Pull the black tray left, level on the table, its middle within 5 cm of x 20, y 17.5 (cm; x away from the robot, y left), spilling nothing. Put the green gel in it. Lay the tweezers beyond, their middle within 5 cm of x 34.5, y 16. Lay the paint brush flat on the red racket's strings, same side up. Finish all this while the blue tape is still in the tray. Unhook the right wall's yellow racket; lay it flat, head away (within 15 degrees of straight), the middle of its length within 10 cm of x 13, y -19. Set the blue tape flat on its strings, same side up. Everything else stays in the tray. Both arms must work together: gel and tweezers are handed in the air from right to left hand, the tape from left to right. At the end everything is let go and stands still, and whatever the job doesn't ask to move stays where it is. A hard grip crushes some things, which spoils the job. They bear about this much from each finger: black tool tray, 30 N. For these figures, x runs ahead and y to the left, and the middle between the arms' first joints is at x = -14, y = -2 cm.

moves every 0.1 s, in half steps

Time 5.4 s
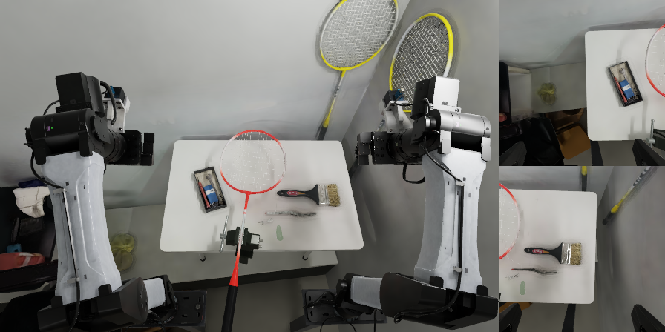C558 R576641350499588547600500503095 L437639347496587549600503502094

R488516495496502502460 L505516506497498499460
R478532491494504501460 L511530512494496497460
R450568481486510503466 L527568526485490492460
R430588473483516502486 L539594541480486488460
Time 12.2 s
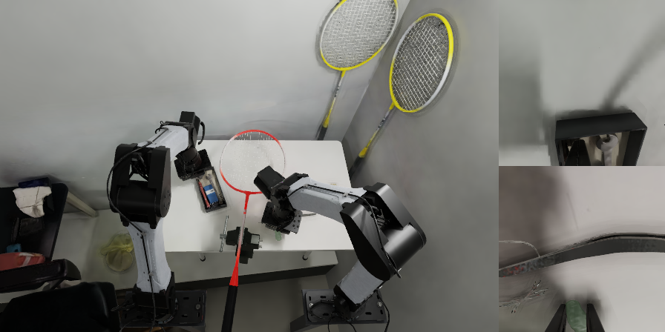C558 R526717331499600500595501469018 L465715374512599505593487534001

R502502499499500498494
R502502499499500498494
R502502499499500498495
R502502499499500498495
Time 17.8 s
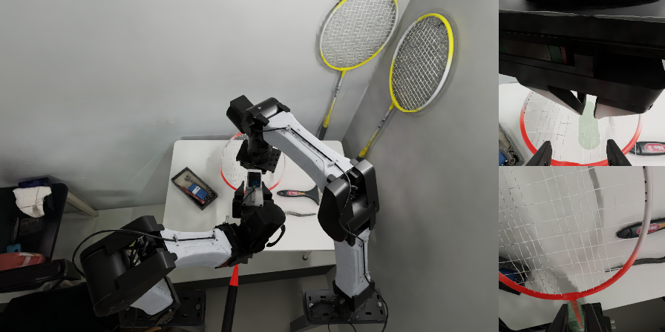C558 R509682361500600507594502466016 L506683353501529596600502498049

L519500510504508498500
L521500505504508498500
L518502504503508496500
L517502502503506496500
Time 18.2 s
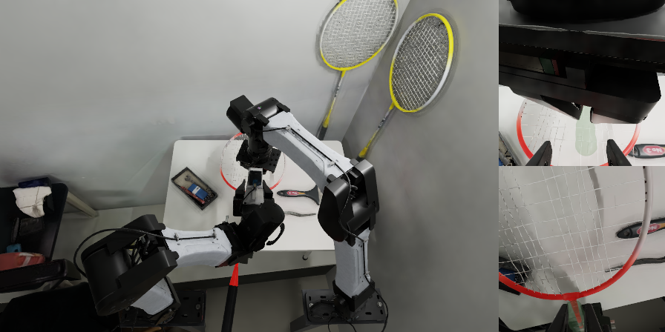C558 R509682361500600507594502466016 L507682353503528596600501497049

L515504503501506497500
L510504502
L507502501
L504500500
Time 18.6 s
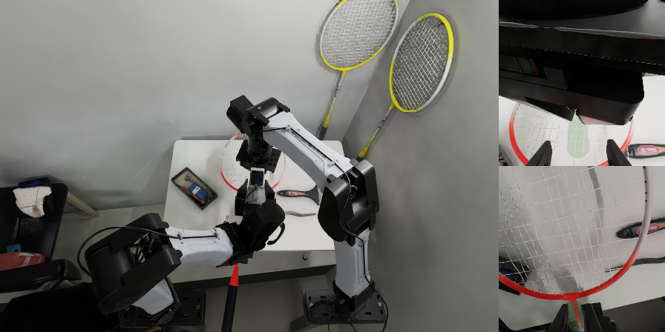C558 R509682361500600507594502466016 L509682354505527596600500495049

hold
hold
hold
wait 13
L497502504501500502495
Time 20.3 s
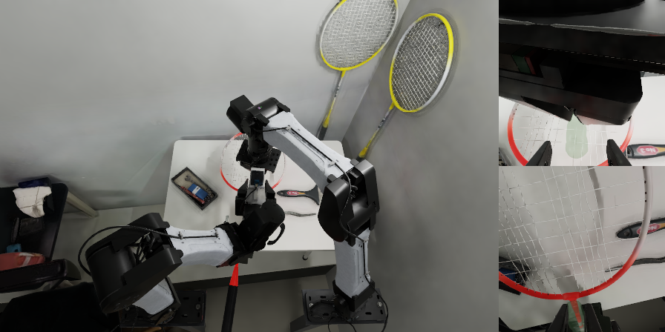C558 R509682361500600507594502466016 L509683354505527596600500494048

L496500509501500502495
L497500508501500502491
L499496507502500499491
L503494505502500499491
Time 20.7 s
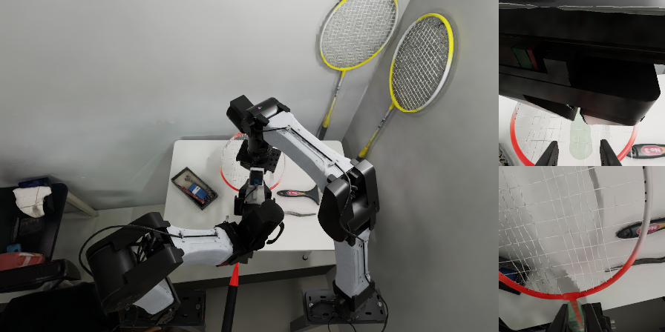C558 R509682361500600507594502466016 L508683354504528596600501495036

L503494505501500497491
L503494505501500497491
L505494504501500497491
L505494504502502499491
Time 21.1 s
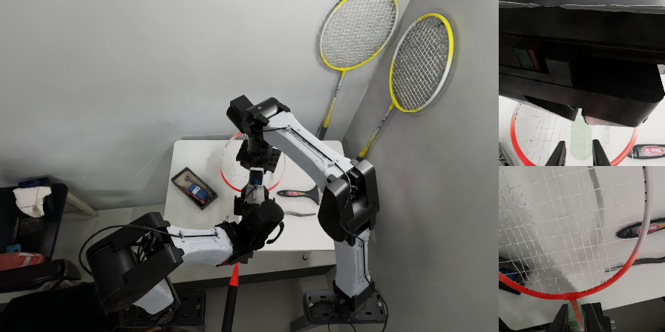C558 R509682361500600507594502466016 L508683354504528596600501495023

L505494504502502499491
L504494503502500499491
L501494502502500499491
L501494502503500496491
